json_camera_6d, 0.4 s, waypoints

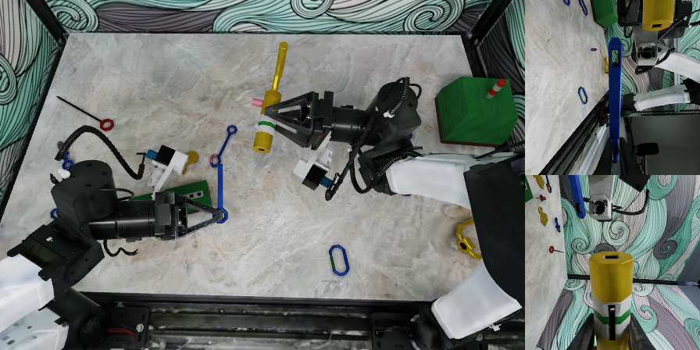R 18 -96 560, -99 -12 -1, 4 -28 -96, 28. L -78 65 546, 97 -2 24, 23 -22 -95, 6. Camera 698, -2 -42 -91
{"right": {"position": [0.018, -0.096, 0.560], "rotation": [-0.109, 0.954, -0.279, 0.037, -0.276, -0.960], "gripper": 0.028}, "left": {"position": [-0.078, 0.065, 0.546], "rotation": [-0.069, -0.975, 0.213, 0.230, -0.223, -0.947], "gripper": 0.006}}

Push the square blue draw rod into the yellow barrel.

{"right": {"position": [0.018, -0.096, 0.560], "rotation": [-0.109, 0.954, -0.279, 0.037, -0.276, -0.960], "gripper": 0.000}, "left": {"position": [-0.050, 0.064, 0.512], "rotation": [0.030, -0.972, 0.235, 0.082, -0.232, -0.969], "gripper": 0.000}}
